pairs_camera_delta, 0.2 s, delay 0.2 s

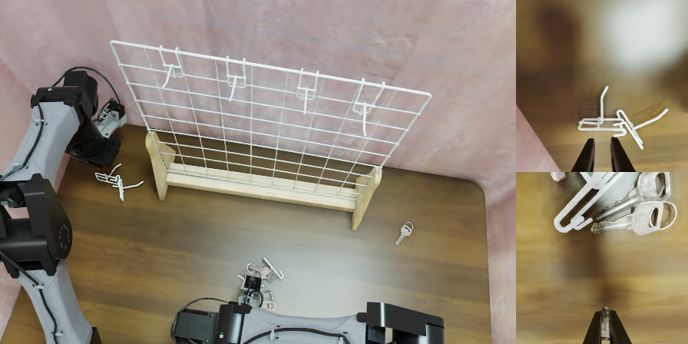R -30 337 847, 1 42 91, 98 18 -10, 9. L -348 -20 966, -2 41 91, 94 31 -12, 17. Camera 947, 1 -40 -92

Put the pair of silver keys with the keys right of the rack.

R: position x=-1 y=-6 z=-9 rotation rx=+0.6 ry=-0.9 rz=+0.4 grip=-4 | L: position x=+0 y=+0 z=+0 grip=+1
